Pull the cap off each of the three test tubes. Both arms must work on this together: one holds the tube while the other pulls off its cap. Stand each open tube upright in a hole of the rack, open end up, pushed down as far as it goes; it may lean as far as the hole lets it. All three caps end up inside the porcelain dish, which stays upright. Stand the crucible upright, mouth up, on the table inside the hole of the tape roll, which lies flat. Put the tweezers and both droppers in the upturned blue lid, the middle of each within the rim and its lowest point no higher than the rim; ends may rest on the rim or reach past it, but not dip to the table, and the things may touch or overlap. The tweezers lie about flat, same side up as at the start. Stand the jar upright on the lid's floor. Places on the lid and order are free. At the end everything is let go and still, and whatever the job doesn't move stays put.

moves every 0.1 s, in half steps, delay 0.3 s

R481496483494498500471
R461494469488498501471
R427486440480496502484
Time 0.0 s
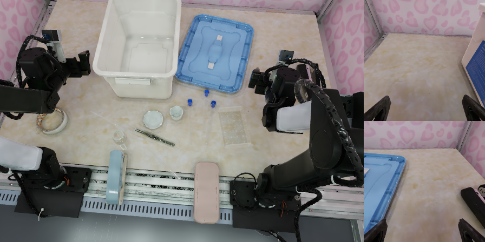C567 R573663364519539590598498480095 L411653376506534594600495495095

R409486417470496502500
R401500393458500501500
R407516383450504500500
R413522382446508496500
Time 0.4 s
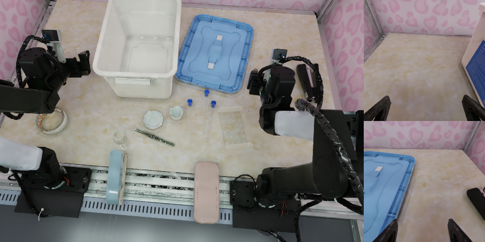C567 R564658360513541590599497487067 L411653376506534594600495495095

R419516386445510494500
R421510388449512492500
R423504392453512490500
R422504398457512487500
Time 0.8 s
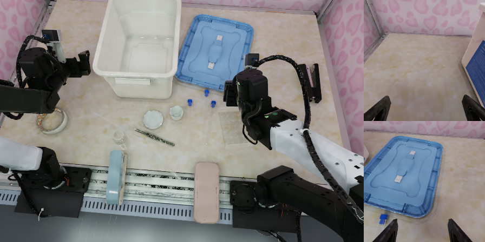C567 R541654345503556583600498499067 L411653376506534594600495495095

R422502406461512485500
R417498416467510487500
R414492425471508486500
R408492433471506488500
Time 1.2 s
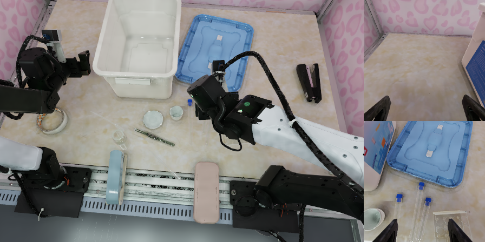C567 R519652329498574568600497507067 L411653376506534594600495495095

R401494436469502488500
R395498436465500491500
R392502432463498491500
R393506434459498491500
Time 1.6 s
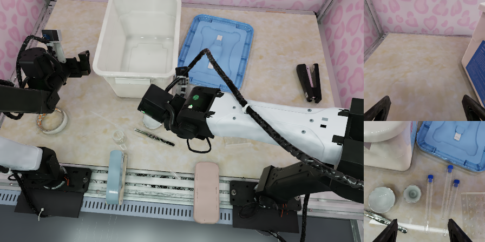C567 R498650318498583556599495511067 L411653376506534594600495495095

R395508434457498489500
R409510439459500489500
R423512442461498489500
R450514448465500487500
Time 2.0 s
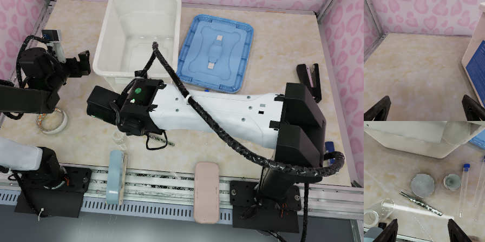C567 R475648310494591541599499516067 L411653376506534594600495495095

R464512453469500486500
R485514461477500484500
R497514466481500483500
R514512473487500485500
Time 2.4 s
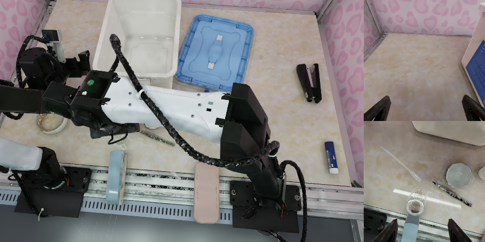C567 R456648304491596525598505518067 L411653376506534594600495495095

R521512480491502485500
R525510484495502486500
R523510488497502486500
R519510488497502488500
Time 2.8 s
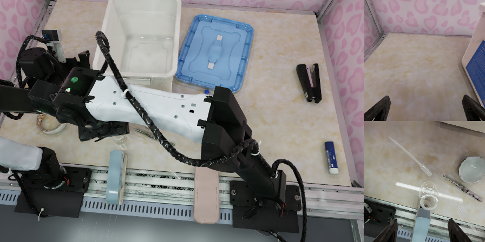C567 R452648301491598518598505518067 L411653376506534594600495495095

R519510488497502488500
R515508491497502490500
R512506495499500492500
R506504498
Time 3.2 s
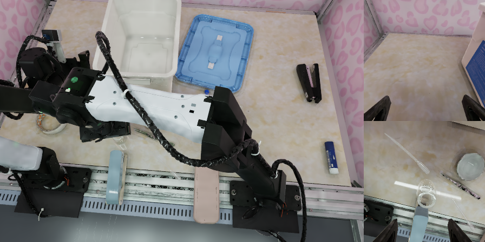C567 R453648300493598517598504518067 L411653376506534594600495495095

hold
hold
hold
hold
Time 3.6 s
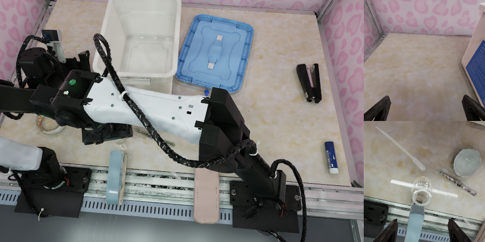C567 R455649299497599516598500518067 L411653376506534594600495495095

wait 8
R496524506
R495550510
R497572514
R497574516
R491562517
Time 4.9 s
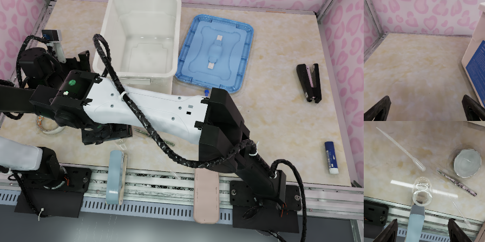C567 R455650299497599516598500518067 L411653376506534594600495495095

R491542517
R495536514
R499534514
R501534512
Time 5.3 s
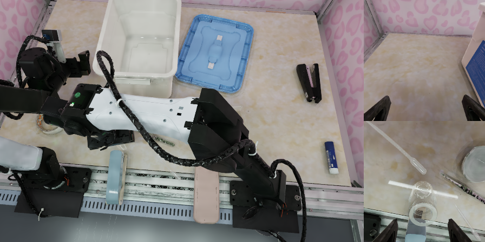C567 R454660300498599516598499518067 L411653376506534594600495495095

R503534510
R505528510
R507526510
R507526510
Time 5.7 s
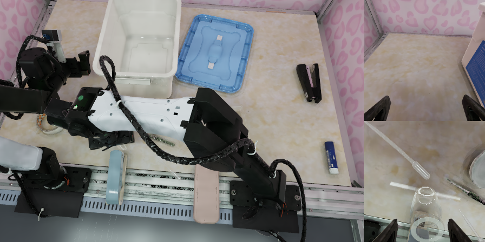C567 R453664301497599517598500518067 L411653376506534594600495495095

R509530509
R509528507
R511522507
R509516507
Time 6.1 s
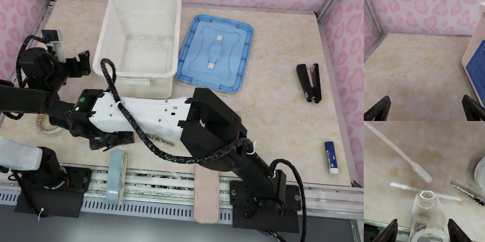C567 R452666301496598517598501518067 L411653376506534594600495495095

R511512507
R510512505
R510512505
R510508503
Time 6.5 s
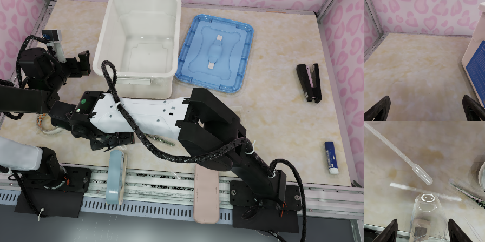C567 R452668302496598517598501518067 L411653376506534594600495495095

R504504502
hold
R500500498498500500460
R500500498498502500460
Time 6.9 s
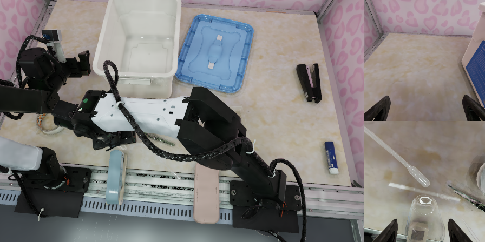C567 R454670302497599517598500518067 L411653376506534594600495495095

R500500498498502502460
R500500498498502502460
R500500498498502502460
R500500498498500500460
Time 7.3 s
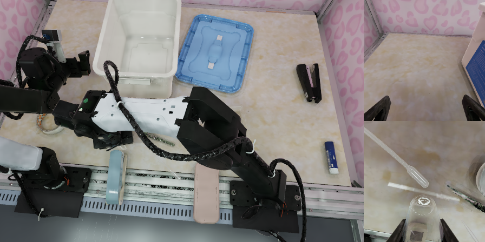C567 R454670303498599517598499518044 L411653376506534594600495495095

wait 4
R500474498
R500446498
R504408500
R506378502
R553380508500502502490 L506492477496506502466
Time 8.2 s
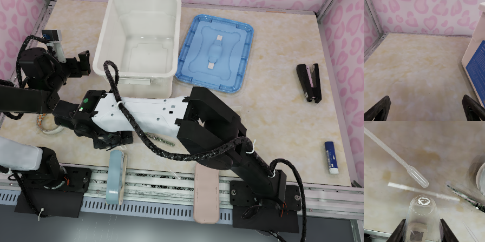C567 R454669302498599516598499518044 L411653376506534594600495495095

R601394512500502500490 L510482453494512506466
R644410521498502500490 L521464412491524511482
R653414530500500506490 L529456383487534515500
R642428545501498510490 L537466363477540518500
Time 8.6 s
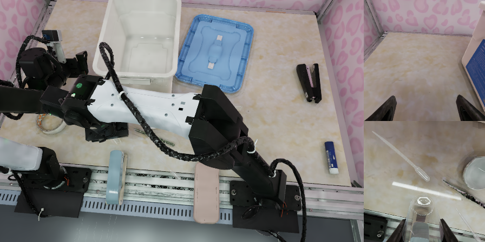C567 R455657303496599516599502517044 L411653375507535593600495495071

R629444556501494510490 L546490350466542521500
R614462575501490508490 L558524341453542518500
R609472586500486506490 L566528338451542516500
R602482594500484504490 L578530341451538510500
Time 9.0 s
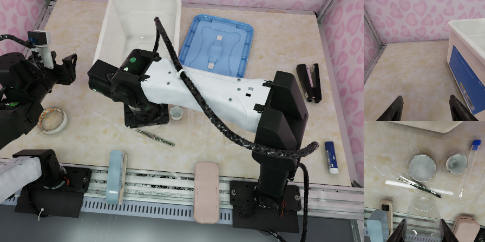C567 R481647309498599513599500512044 L414638359516531594598503482062

R598486599502482502490 L586536341452534508500
R592492601504480502490 L591550354452526508500
R590498603504480502490 L580554373456514507500
R585508608506480502490 L574554420465502511500
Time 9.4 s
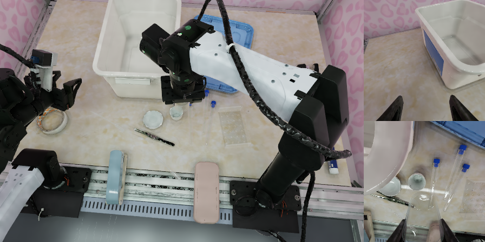C567 R501645325498599510600501510044 L427636337533545583592506460062

R579518616506480502490 L572548466475490512500
R570522623508480503490 L585542511485488511500
R566520627512482505490 L617528529492500503500
R557516618514484505490 L640514541498512494500
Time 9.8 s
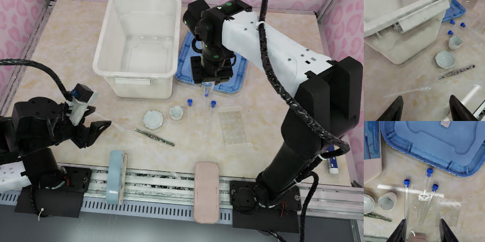C567 R520648341498600509599501511044 L448647314551565557575499434062

R549512609514484503490 L658504544499524488500
R535504592514486503490 L658492542501530482500
R526500578512486503490 L650490540503532482500
R515494557510488503490 L627486532505528484500
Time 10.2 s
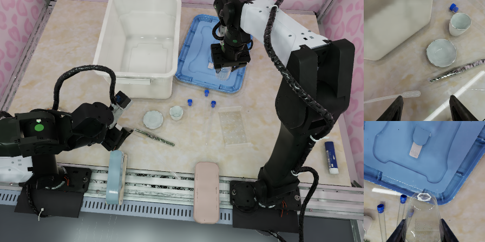C567 R534655358498600509599501512044 L462660315539578548574504433062

R508490546510490503490 L606488528503526488500
R498486530508492503490 L578484520503520490500
R494484523508494503490 L560484517503514492500
R492482521508496501490 L539482511503510492500
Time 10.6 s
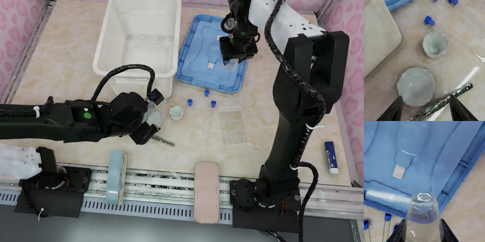C567 R540658368498599512599501516044 L481665320546580540565501424062

R491482519506496502490 L527484510504506494500
R493482519506496502490 L519482509504504494500
R493484517506498502490 L515484509504502496500
R495488510 L515484509
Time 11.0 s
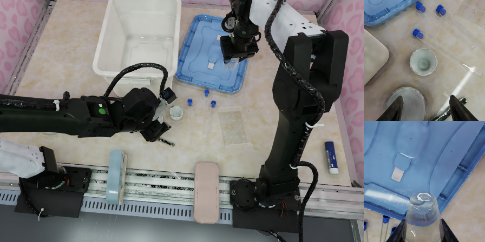C567 R540658369497599512599501517044 L488665322550579537560500420062

R496492504 L513484509
R498494502 L513486507
L506492506
L502498502
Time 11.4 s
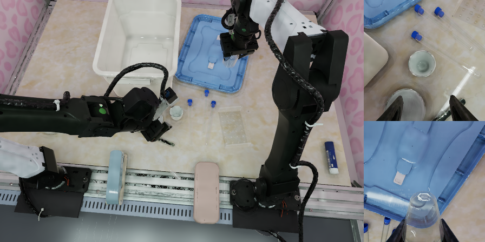C567 R540657371496599515598501518044 L488665322551578537559500419062

hold
hold
hold
hold
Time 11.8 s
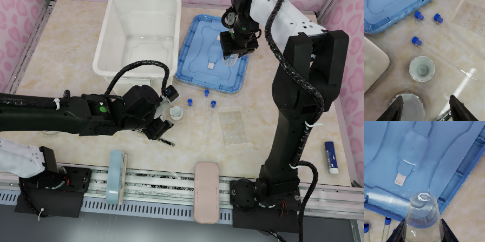C567 R540656371496599515598501518044 L490663323552577538559500419062

hold
R500518500 L516504519
R500530500 L527508534
R500538500 L531508538
R500540500 L528512528
R498536502 L523514516
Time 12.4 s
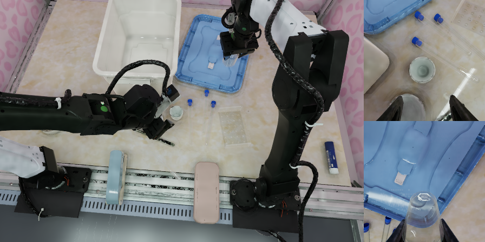C567 R540657371496599515598501518044 L491664324551577537559500419062

R498532504 L521518512
R500530502 L517516511
R500526502 L515510511
R500526500 L515508511
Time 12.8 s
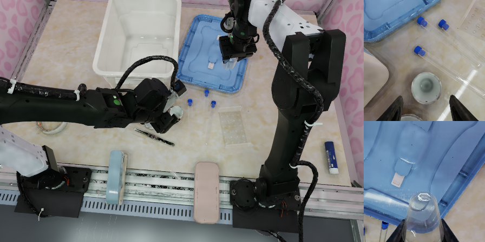C567 R540661371496599514598501518044 L495667329551578537559500419062

R500526500 L515508509
R500526498 L513510509
R500526498 L513510507
R500522498 L508506505
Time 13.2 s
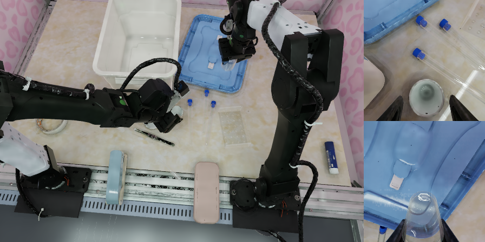C567 R540663371496599515598501518044 L496669330551578537559500419062

R500518498 L506502502
R500516498
R500514498
R500514498
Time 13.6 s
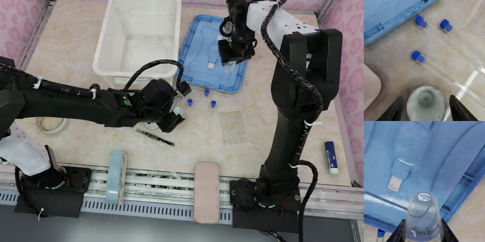C567 R540664371496599515598501518044 L498671331551577537559500419062

R500514496
R500512496
R500508498
L500500500500500500460
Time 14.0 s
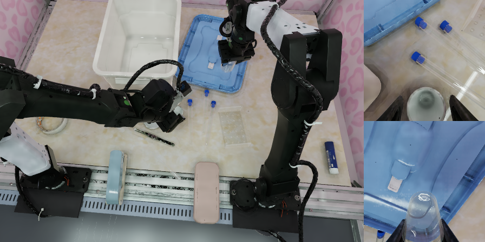C567 R540665371496599515598501518044 L498671331551577538559500419062

L500500500500500500460
L500502500500500500460
L500500500500500500460
L500500500500500500460
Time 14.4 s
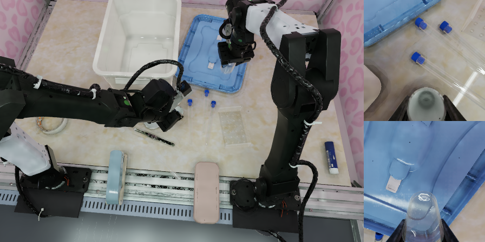C567 R540666371496599515598501518044 L498671331552577538559500419043

hold
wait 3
R502500498500500500523 L499478486
R502500498500500500523 L498456472
R500500500500500500521 L495424456
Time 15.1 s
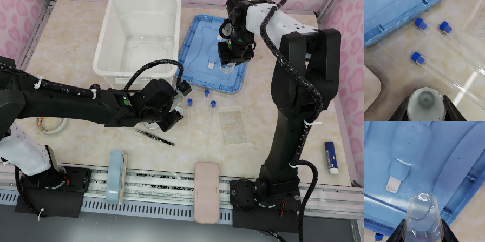C567 R540666371496599515598501518044 L498671331552577538559500419043

L494396444
R502470496 L470380446500494498490
R501444492 L440386451498488502490
R503406486 L391404464497482510490
